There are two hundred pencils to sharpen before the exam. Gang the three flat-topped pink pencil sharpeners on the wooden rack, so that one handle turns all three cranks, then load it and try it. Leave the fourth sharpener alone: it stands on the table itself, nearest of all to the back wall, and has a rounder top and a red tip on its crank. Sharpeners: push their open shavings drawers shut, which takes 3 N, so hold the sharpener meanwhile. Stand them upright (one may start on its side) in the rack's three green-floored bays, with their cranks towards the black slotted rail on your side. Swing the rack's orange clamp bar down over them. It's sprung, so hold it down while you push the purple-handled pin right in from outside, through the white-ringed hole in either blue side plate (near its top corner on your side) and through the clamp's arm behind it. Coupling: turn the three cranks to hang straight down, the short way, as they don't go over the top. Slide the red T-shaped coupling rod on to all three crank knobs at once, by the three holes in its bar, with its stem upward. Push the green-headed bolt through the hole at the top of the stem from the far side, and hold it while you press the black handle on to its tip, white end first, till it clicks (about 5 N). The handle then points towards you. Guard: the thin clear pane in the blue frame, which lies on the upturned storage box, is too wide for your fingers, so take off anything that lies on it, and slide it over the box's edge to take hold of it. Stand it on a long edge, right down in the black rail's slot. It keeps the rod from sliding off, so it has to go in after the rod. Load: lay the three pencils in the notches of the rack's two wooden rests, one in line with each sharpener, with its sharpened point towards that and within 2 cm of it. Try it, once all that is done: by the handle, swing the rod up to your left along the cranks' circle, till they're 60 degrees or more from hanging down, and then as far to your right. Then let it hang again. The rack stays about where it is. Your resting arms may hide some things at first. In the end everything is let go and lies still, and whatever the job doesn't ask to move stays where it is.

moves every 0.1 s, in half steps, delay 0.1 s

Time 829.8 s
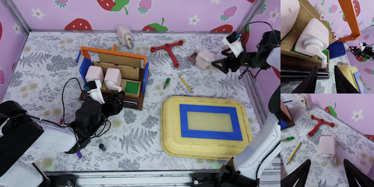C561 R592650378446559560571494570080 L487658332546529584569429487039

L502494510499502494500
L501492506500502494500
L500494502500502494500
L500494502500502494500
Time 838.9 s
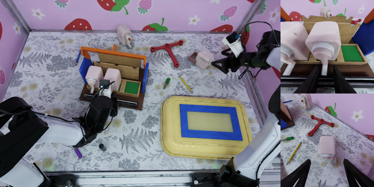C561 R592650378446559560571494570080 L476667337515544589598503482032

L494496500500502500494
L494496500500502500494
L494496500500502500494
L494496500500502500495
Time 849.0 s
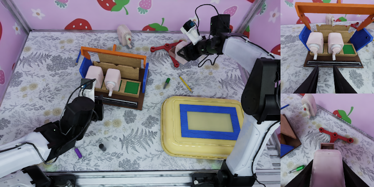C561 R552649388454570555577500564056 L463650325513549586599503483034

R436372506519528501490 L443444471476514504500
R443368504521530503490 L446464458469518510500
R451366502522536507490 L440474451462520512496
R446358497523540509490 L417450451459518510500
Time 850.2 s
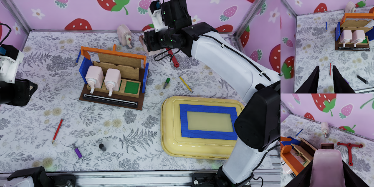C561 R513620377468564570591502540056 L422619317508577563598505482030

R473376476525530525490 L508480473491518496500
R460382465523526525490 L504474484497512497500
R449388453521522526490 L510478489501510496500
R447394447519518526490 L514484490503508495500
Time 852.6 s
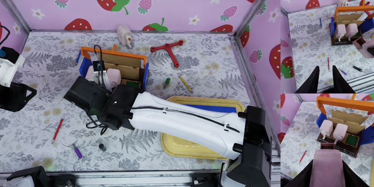C561 R471629319476573564597511523056 L423617312516580558596502472030

R537552476514532488490
R543554481516534490490
R547552484518536489490
R548550486520536491490
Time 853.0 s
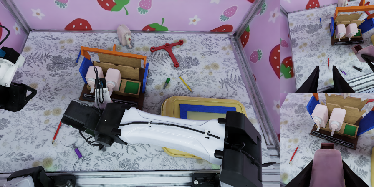C561 R474641312489576564599503514056 L423617312516580558596502472030

R549546492522536490490
R550540495525532492490
R550528502527528493490
R541510508526522496490
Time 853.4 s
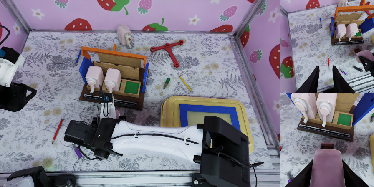C561 R479653308501576565600496503056 L423617312515580558596502472030

R535498518531522498490
R535494524532522498490
R537494526534522497490
R535494524532518496490
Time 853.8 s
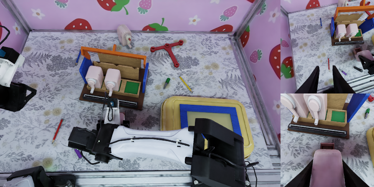C561 R482657308508573568600495494056 L423617312515580558596502472030

R532490521532516498490
R529486524531514498490
R527484524531514498490
R525484527529514499490
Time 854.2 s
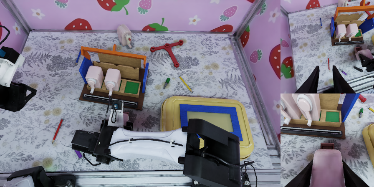C561 R485659309513569571599494488056 L423617312515580558596502472030

R523480525527512499490
R520480524525510500490
R520478522522508498490
R519480520522506497490
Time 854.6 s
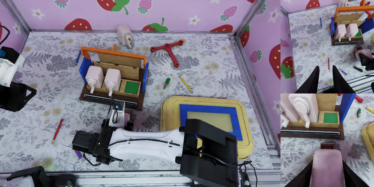C561 R486660310515567572599495484056 L423617312515580558596502472030

R519478520522506497490
R519478520522506497490
R515478519520506497490
R510478516518504498490
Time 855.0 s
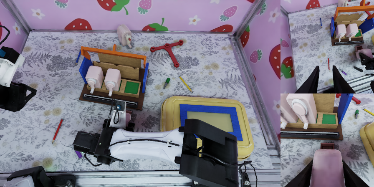C561 R488660310517565575598495482056 L423617312515580558596502472030

R505480513514502498490
R504486509510500498490
R503490505
R500494502
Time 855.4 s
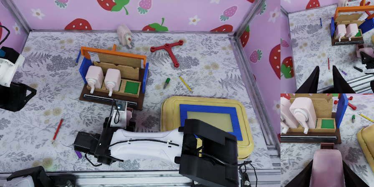C561 R488658312518560578598495481056 L423617312515580558596502472030

R498496500
hold
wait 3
R500496508
R501496518
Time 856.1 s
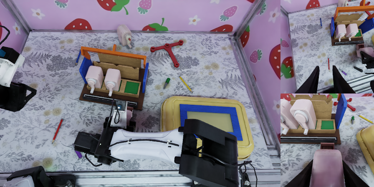C561 R489658312518559579598495481056 L423617312515580558596502472030

R504494530
R506494540
R505492544
R502490539
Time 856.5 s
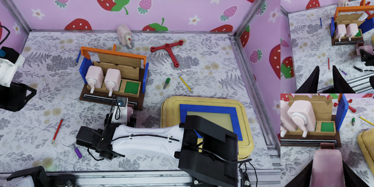C561 R489658316519559579598494481056 L423617312515580558596502472030

R501490537
R503490536
R502490532
R502490531
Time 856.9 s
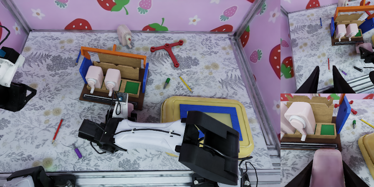C561 R490658320519559579598492482056 L423617312515580558596502472030

R502488531
R501488527
R502488524
R502488524
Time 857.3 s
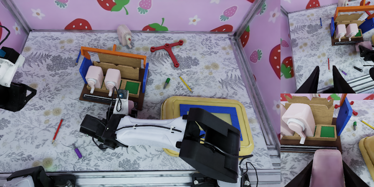C561 R490658322519559578598492483056 L423617312515580558596502472030

R501488520
R501488518501502506490
R500488515501502506490
R500488515501502506490
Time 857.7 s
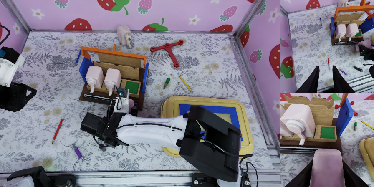C561 R490658323519559578598492483056 L423617312515580558596502472030

R500488515501502506490
R500488515501502506490
R499488513501502506490
R498488509
R497490505
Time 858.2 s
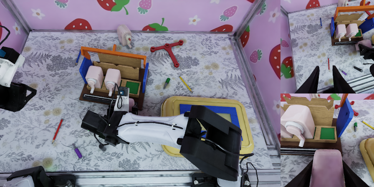C561 R491658325519560578598493482056 L423617312515580558596502472030

R497490503
R497492503
R499492502
R499494502
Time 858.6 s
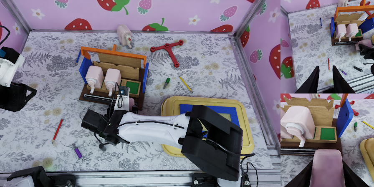C561 R491658325518560578598493482056 L423617312515580558596502472030

R499494502
R499496502
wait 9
R495492487
R491488471
R491470465500498502490
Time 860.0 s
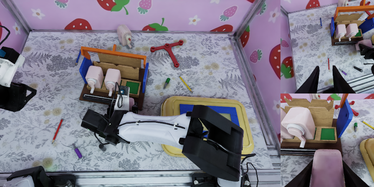C561 R491657325518560578598494482056 L423617312515580558596502472030

R492454461
R509446479498498499490
R524452498493498496490
R537472526491498488490
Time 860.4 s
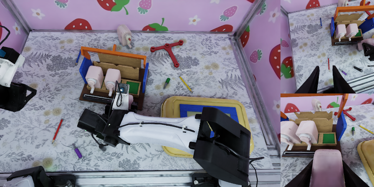C561 R490648324516555582598500481056 L423617312515580558596502472030

R540488545492496484490
R535504547491496482490
R504512547491492482490
R475516548493490481490
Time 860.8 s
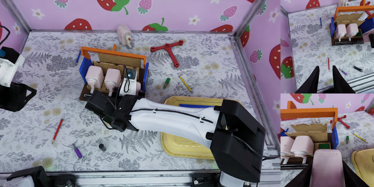C561 R497641335522552582597497476056 L423617312515580558596502472030

R458518546494488483490
R460538547492490484490
R477560539489490480490
R484566535487492481490
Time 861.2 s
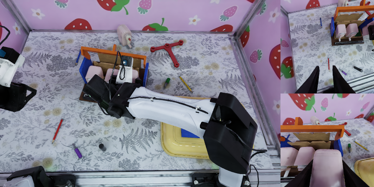C561 R494637345523548585597494477056 L423617312515580558596502472030

R483560523488492485490
R481556513487490491490
R483556504486490495490
R486560502486490495490
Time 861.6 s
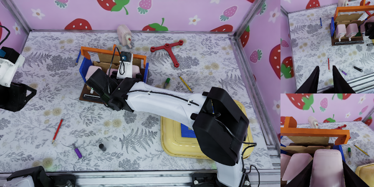C561 R495639351526546585596489476056 L423617312515580558596502472030

R489568499484490494490
R493574496482490494490
R492576492482490492490
R487578489482490494490
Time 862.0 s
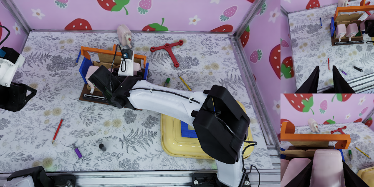C561 R496639354527544586596490475056 L423617312515580558596502472030

R482580486482488494490
R482578484480488495490
R483578482480488493490
R483574482480490493490
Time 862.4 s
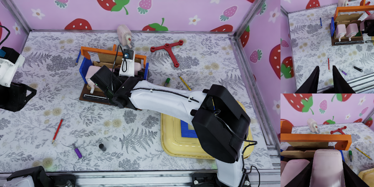C561 R497640355526543586596490475056 L423617312515580558596502472030

R481574480480490495490
R482574480480490495490
R482572480480490495490
R483564482481490497490
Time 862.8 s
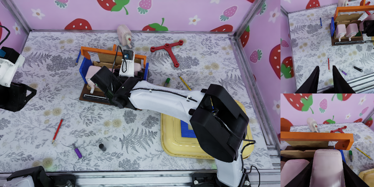C561 R497643355527544586596488476056 L423617312515580558596502472030

R486546485483492498490
R488522486488494501490
R491508490494496501490
R492500494
